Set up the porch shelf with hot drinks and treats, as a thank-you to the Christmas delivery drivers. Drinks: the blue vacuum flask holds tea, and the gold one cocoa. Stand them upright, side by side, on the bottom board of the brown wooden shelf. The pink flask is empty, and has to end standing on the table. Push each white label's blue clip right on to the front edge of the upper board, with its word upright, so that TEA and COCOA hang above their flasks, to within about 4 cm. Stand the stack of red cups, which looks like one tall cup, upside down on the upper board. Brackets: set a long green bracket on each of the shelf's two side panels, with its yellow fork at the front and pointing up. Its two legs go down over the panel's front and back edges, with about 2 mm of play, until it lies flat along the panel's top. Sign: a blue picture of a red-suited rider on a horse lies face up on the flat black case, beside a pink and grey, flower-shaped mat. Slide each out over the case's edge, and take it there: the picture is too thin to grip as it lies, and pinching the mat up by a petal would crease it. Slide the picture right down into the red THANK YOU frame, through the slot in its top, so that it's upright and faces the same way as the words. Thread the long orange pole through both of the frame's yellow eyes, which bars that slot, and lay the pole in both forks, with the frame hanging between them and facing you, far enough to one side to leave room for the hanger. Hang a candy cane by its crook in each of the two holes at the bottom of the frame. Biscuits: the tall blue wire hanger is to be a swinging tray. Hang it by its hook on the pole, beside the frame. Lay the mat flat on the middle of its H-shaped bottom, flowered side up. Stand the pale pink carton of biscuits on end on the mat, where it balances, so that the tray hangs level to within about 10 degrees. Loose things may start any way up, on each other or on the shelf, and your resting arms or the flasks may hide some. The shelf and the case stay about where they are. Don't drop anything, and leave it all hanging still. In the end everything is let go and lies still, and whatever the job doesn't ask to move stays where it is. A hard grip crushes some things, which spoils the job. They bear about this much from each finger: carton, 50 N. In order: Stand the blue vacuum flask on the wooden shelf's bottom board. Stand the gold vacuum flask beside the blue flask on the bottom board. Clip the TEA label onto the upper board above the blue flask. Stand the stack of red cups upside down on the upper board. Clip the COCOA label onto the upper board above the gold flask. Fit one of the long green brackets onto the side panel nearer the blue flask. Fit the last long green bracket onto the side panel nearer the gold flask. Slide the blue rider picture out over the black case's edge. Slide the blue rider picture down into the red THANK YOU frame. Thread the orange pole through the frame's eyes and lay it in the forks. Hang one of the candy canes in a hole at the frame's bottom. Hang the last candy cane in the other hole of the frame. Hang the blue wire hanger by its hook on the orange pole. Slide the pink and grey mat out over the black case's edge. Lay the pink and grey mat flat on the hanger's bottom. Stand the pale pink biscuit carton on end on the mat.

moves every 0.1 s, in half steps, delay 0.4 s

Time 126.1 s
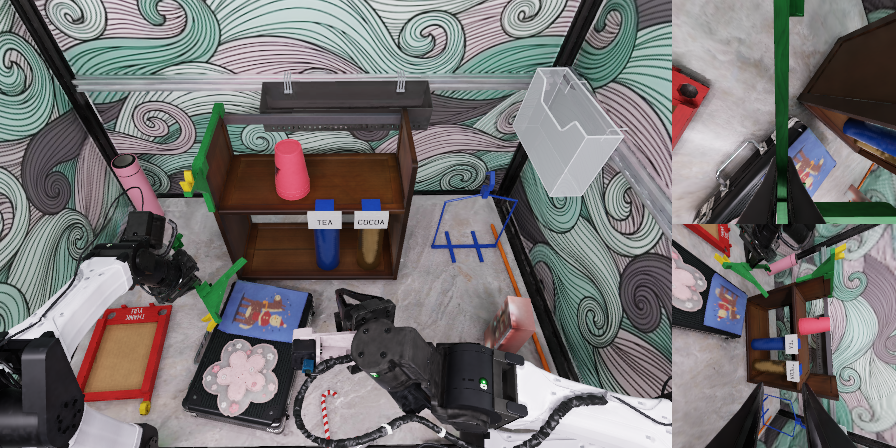C549 R500636328455538581499409542041 L423685367523589539568457560010

R491544505522494456500 L577458449484472476491
R499530504512498473500 L574458452480484483491
R500522503507500482500 L576448459480494486491
R503522503504502485500 L580440470481508492491
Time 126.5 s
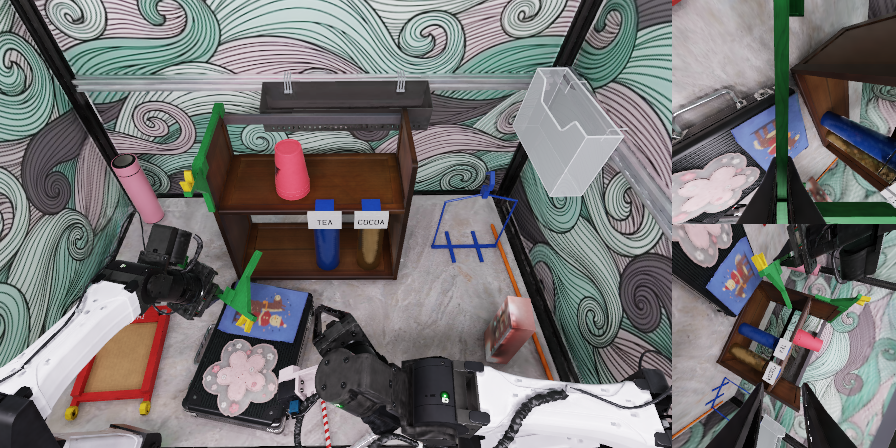C549 R495642325460536584456412517041 L438679357528587541543450576010

R503522503503502487500 L583448470475520495491
R504522501502502488500 L583452476474530497491
R504522501503502490500 L582450480474538497491
R503520500502502491500 L575450498481536495491
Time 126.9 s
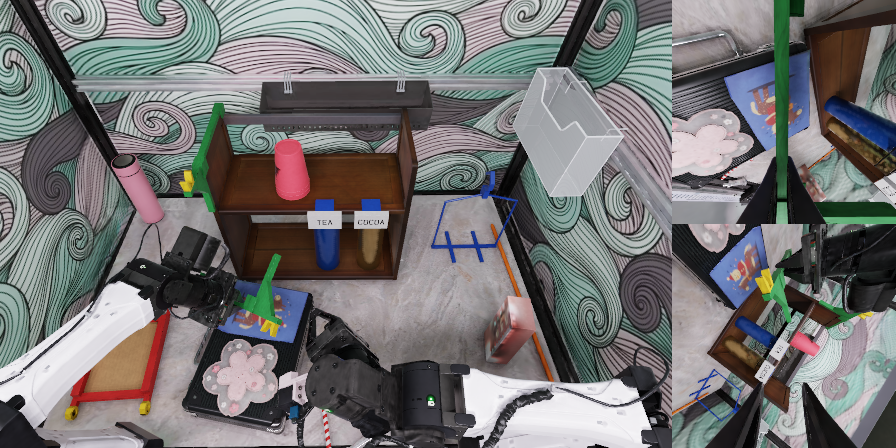C549 R494644326462535585447416511041 L451677350533589532536457583010

R503516500501500493500 L569448511488536493491
R502506501 L551456514494526492491
L537460512498518493491
L521466497500512494491
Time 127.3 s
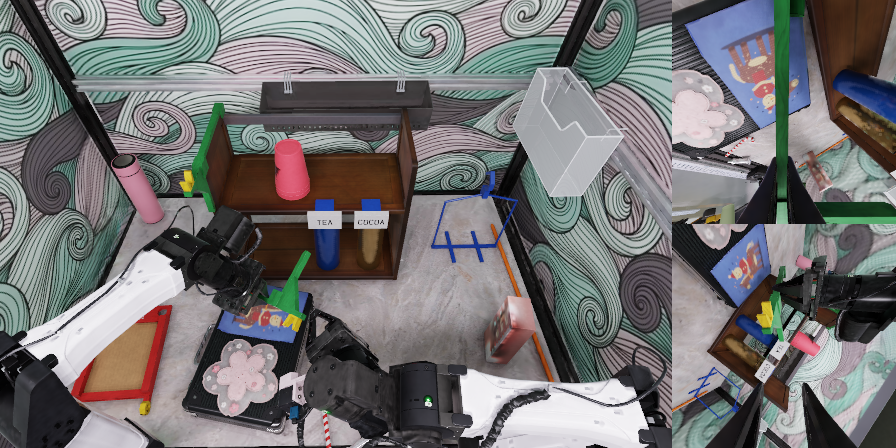C549 R494645326463536586445417511041 L464672351536592516546467582010

L512468489501510496491
L507470485501508496491
L509472486501506496491
L509472489504506495491
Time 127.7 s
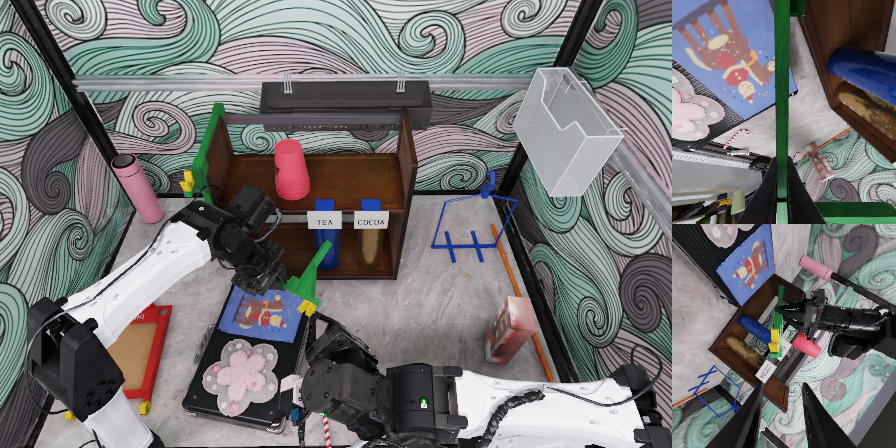C549 R494647326464536586443419510041 L472669357539592508554470579010

L509470489504506495491
L508474491504506495491
L504480493
L500488494
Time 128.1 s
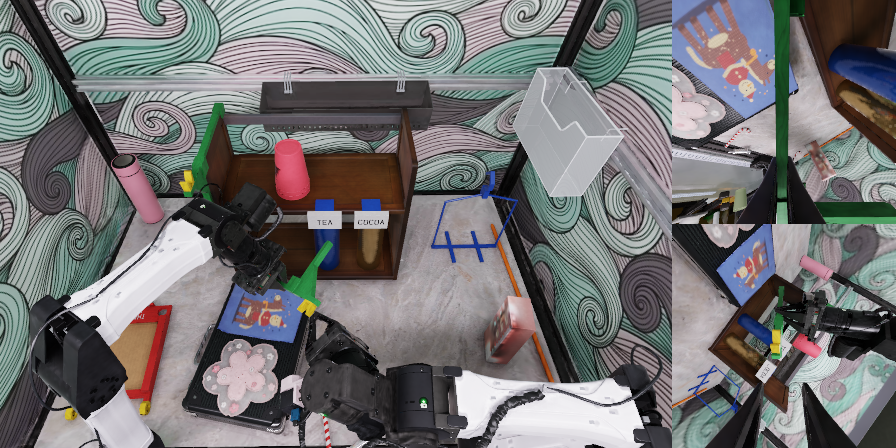C549 R494647326464536586442419510041 L472669356539592507555471578010

L498490496
L498490499
L498490499
L500492500
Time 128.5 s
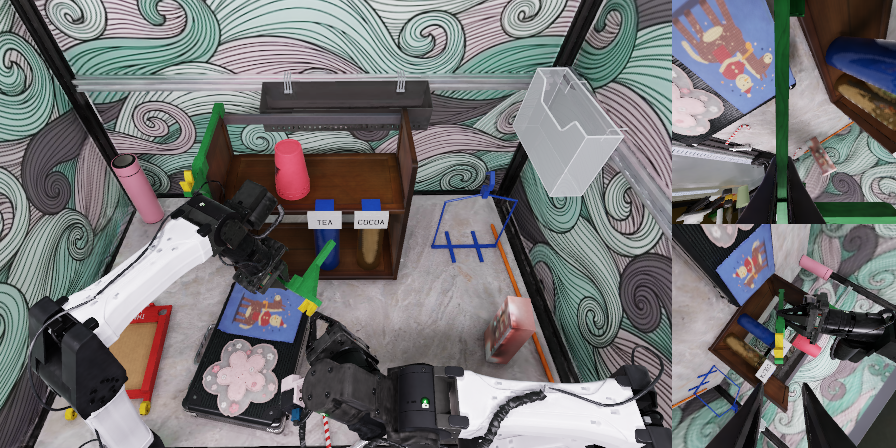C549 R494646326464536586443419510041 L473667355541591506556470577010

L500494500
hold
hold
hold
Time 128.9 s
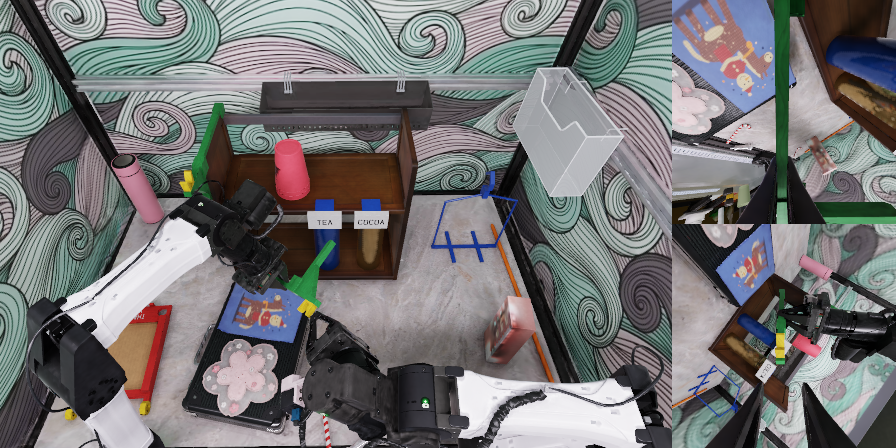C549 R494646326464536586443419510041 L473666355541591507556469577010

R491502505500498500500
R481502513500496503500
R465502533502492504500
R450504550504490508500
R447512566505492507500
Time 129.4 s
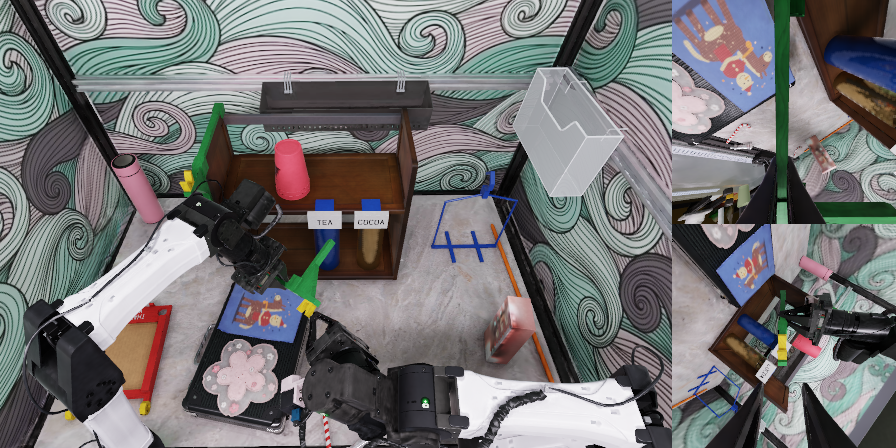C549 R494646326463536586443419510041 L473665355541591507556468576010

R451520571503494505500
R457524573503496503500
R461524572503498503500
R467524561502498501500
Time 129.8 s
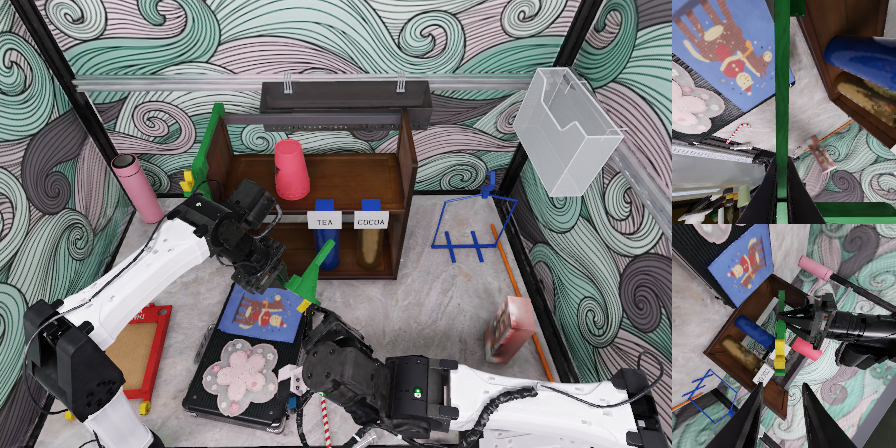C549 R491648332463536585443419509041 L473665355541591507556468576010

R472522552502500501500
R479514534
R482508524
R486500514
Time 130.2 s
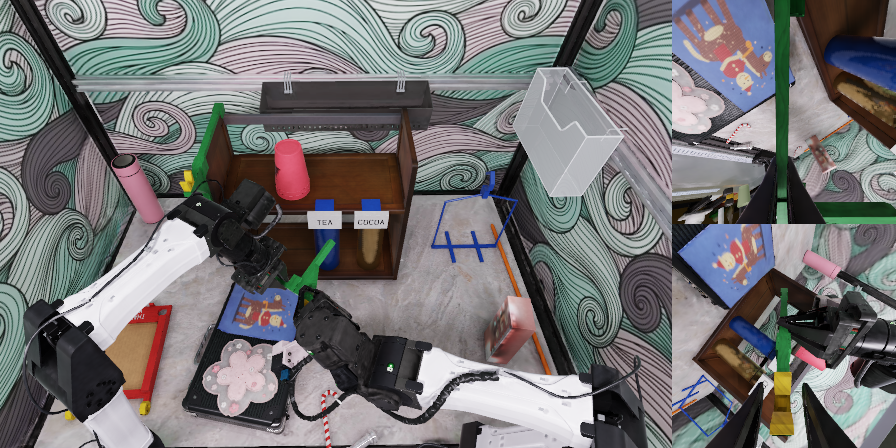C549 R488654344465537586441420510041 L473665355541591507556468576010

R489498509
R489500507
R492502506
R492502506
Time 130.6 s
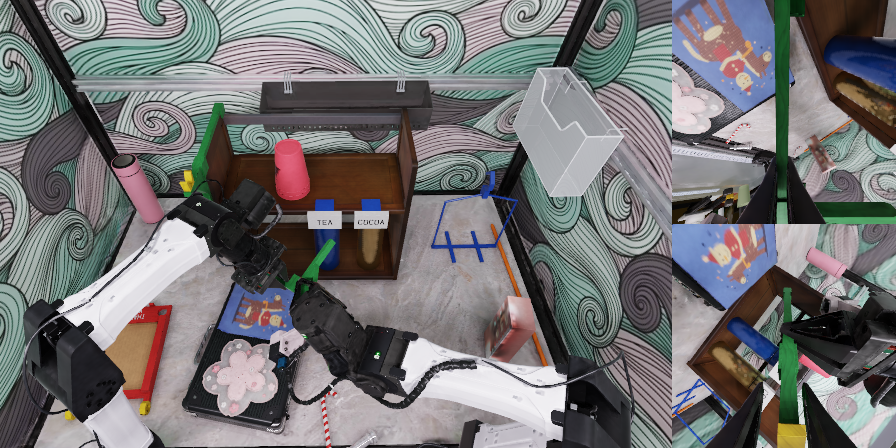C549 R486657349465537586441420511041 L473665355541591507556468576010

R492502506
R493504505500500500460
R496500505500500500460
R497498503500502500481
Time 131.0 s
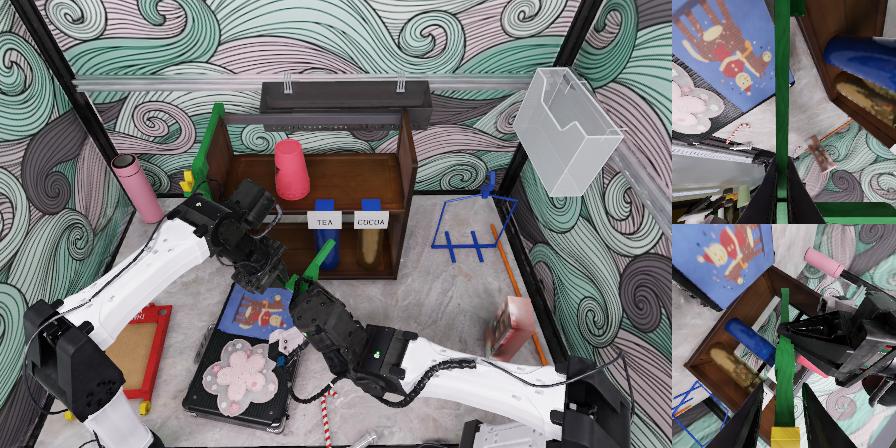C549 R485656349464537586441420510041 L473665355541591507556468576010

R502502501500502497487 L503500490
R502502501500502497487 L503500490
R502502501500502497487 L503500490
L502500491
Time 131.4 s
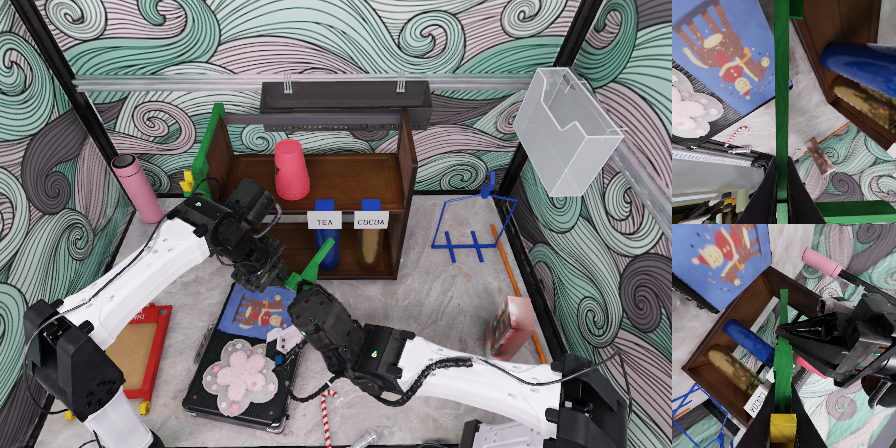C549 R484656350464536586442419510014 L473666356540591510556467576010

L504500493
L504500493
L505500494
L505500494
L506500492
L505500494
L505500494
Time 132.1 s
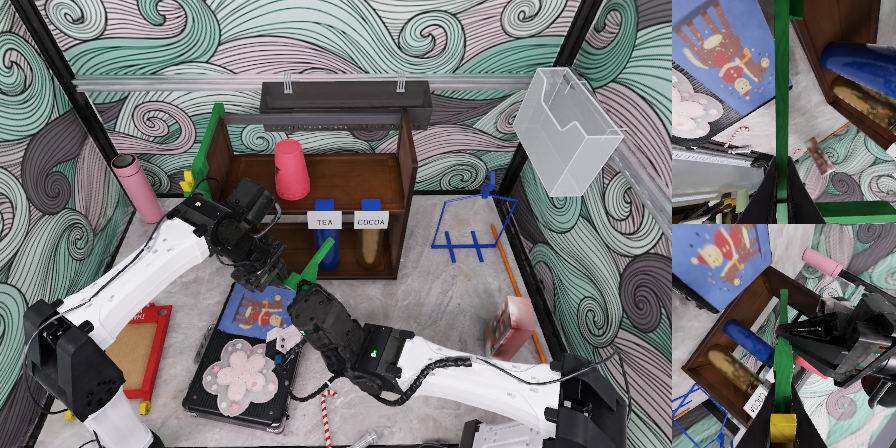C549 R484656350464536586442419510014 L473666356540591510556467576010

L505500494
L505500494
L502500494
L504500493
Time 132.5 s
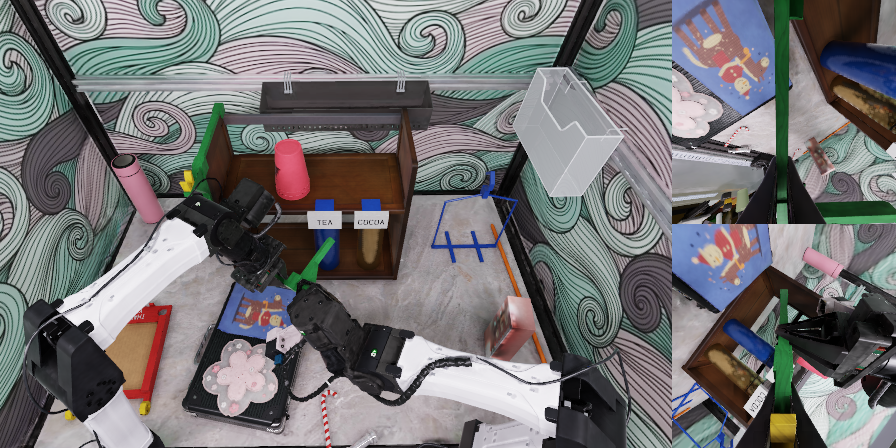C549 R484656350464536586442419510014 L473665356541591510556467576010

L502500494
L504500495497500497523
L502500494497500497523
L500500497499500502518
R494488498501496508490 L493502512506498505500
R491482498501494511490 L491502516509498505500
R491482498501494511490 L493502518509498505500
R491482498501496511490 L485496508505500507500
R493482496502496510490 L476488501501500508500
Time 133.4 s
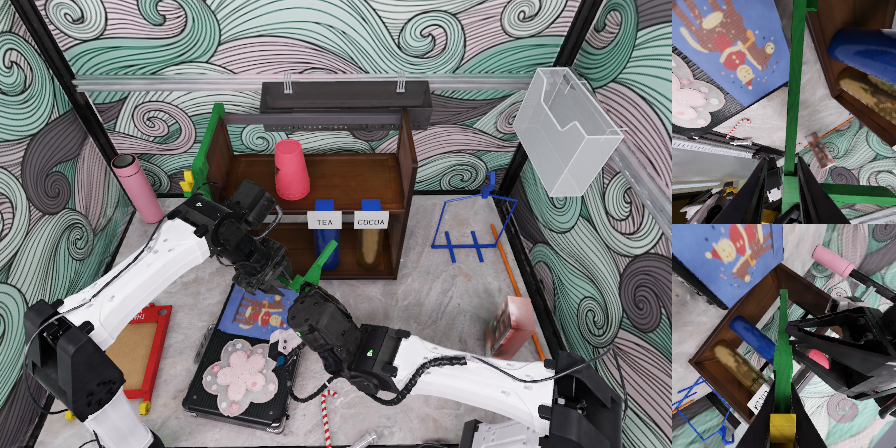C549 R486659350468539587438423512014 L474665353543590504555470577032

R493482496502496510490 L468464504502492507500
R494486498502498507490 L461442509503484505500
R505488491494500513490 L445432519515472504500
R517492483486502520490 L431428526525460505500
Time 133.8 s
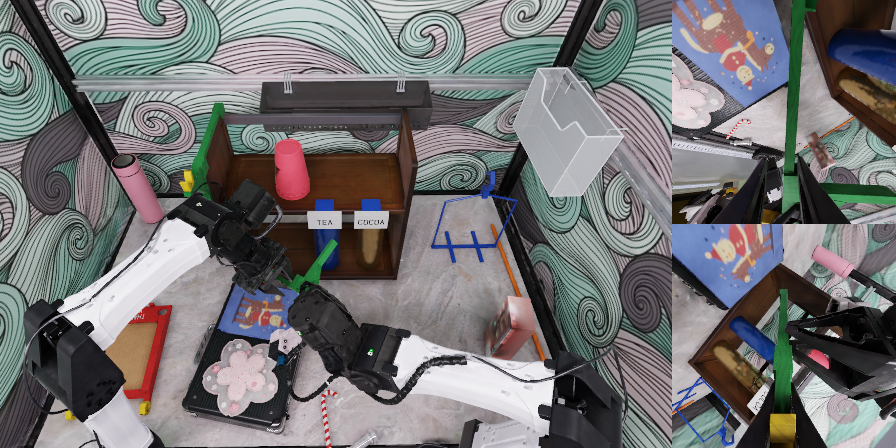C549 R486659350468539586438422512014 L474665353543590505556469577032

R545480465469512547490 L398442500537478515500
R569470449452520569490 L372454476545498527500
R591454448445530584490 L367462475548526530500
R600446453444534591490 L374464488550548531500
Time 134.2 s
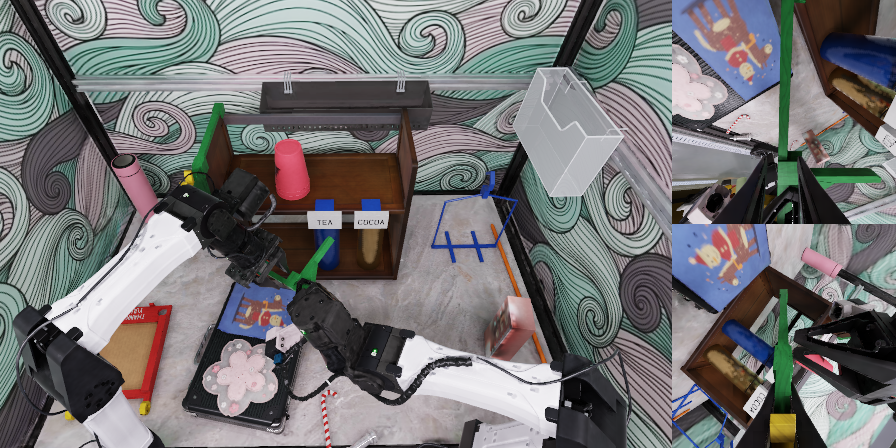C549 R484655350463536586444418510014 L472656353544589508552467579032

R601446473448542590490 L387472520552560528500
R598440486452546588490 L396484533552566525500
R593436508456554586490 L399494536551566520500
R590436521461558587490 L401500531552566515500
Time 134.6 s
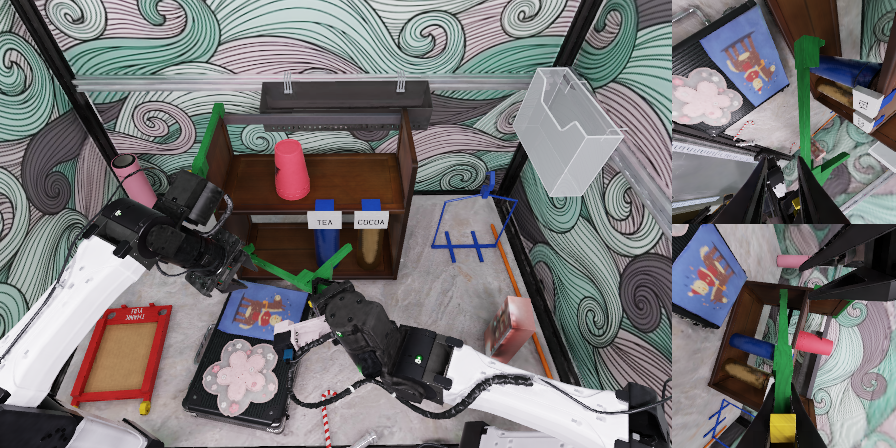C549 R493644343455533583480406527014 L458645347542587526555453569032

R583442538463560584490 L400506529544550513500
R581448550465562583490 L402506530537536512500
R571446568466562581490 L422508528525518511500
R561448580466560581490 L435514524515506510500
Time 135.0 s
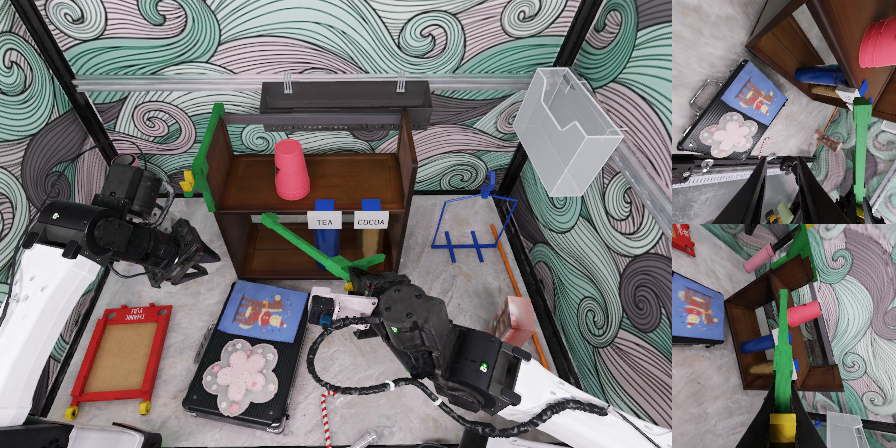C549 R507632341457529585531416544014 L441642350544583534573445541032

R557448597469558581490 L459516518506502508500
R553452608472558583490 L469518515504500508500
R550458615478552576490 L476518513502500507500
R543460614486546569490 L477518512499498507500
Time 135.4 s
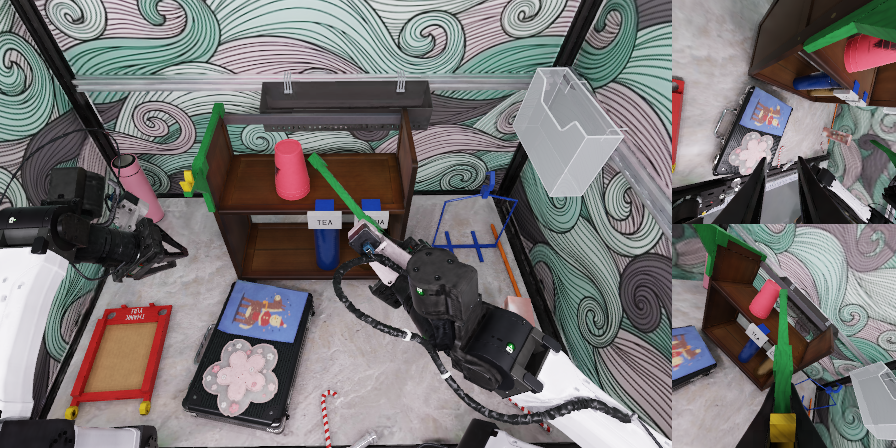C549 R519620351472526593575445538014 L428641354548578541578441521032

R530488598490532546490 L476518513499496507500
R519512584491522529490 L476518513499494507500
R510532553490514512490 L480516512499496507500
R507530535492510506490 L484510510500496506500
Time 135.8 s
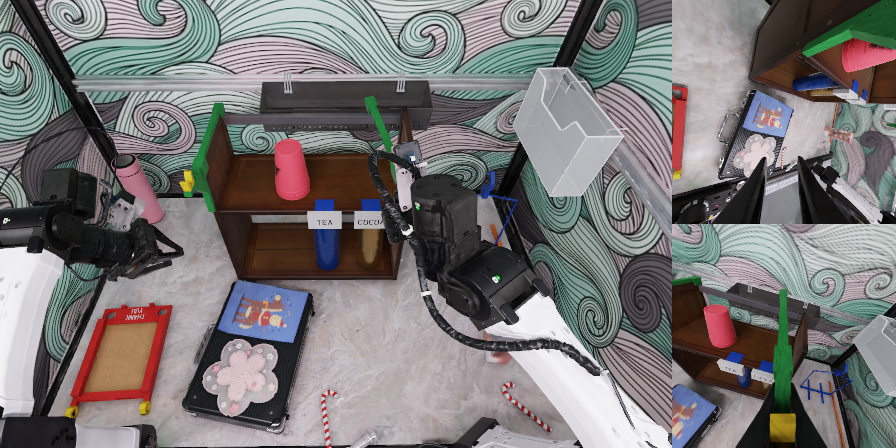C549 R527609370491528596598483514014 L427641354548577542579441517032

R504514517495506503490 L489504509502498504500
R506504508 L492502506
R505504507 L497500503
R503504505
